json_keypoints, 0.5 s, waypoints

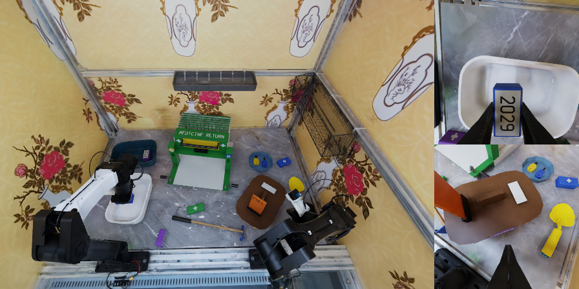R 149 -375 121, 57 34 -75, 52 -86 1, 0. L 229 337 106, 2 33 -94, 100 5 4, 39. Camera -130 -64 895, 64 -2 -77, -2 -100 1
{"right": {"points": [80.7, -416.0, 211.1, 143.7, -366.7, 121.0, 154.0, -383.8, 121.1]}, "left": {"points": [227.3, 297.8, 219.2, 259.0, 338.7, 107.0, 199.8, 335.7, 104.8]}}

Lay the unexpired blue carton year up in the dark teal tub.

{"right": {"points": [80.7, -416.0, 210.9, 143.5, -366.6, 120.8, 153.9, -383.7, 120.9]}, "left": {"points": [350.1, 333.4, 244.2, 399.3, 349.4, 132.4, 353.0, 381.1, 130.6]}}
